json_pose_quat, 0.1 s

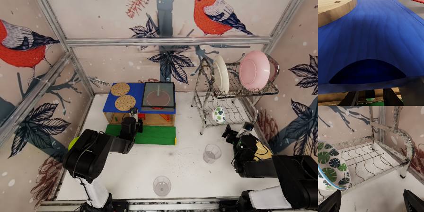R 350 -365 111, 91 -33 -24, -36 -93 -7, 90. L 450 195 78, 90 -11 -42, -12 -99 -1, 36. Camera -48 61 797, 64 0 -77, -1 -100 -1
{"right": {"position": [0.350, -0.365, 0.111], "rotation": [0.086, 0.771, -0.164, 0.610], "gripper": 0.090}, "left": {"position": [0.450, 0.195, 0.078], "rotation": [0.031, 0.840, -0.054, 0.539], "gripper": 0.036}}

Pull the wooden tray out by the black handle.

{"right": {"rotation": [0.086, 0.770, -0.164, 0.610]}, "left": {"position": [0.450, 0.195, 0.077], "rotation": [0.031, 0.842, -0.054, 0.536], "gripper": 0.031}}
